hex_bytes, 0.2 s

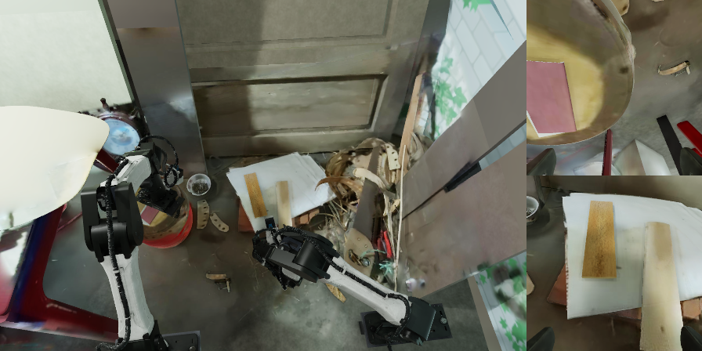R 8 1148 330, -15 54 83, 98 -6 21, 93. L -331 993 358, -1 98 -19, 90 -7 -42, 92. Camera 1307, -2 90 43, 100 2 0

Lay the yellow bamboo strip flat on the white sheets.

7BF8168127EF7DB7DA0157E27FB8417E87CE806000
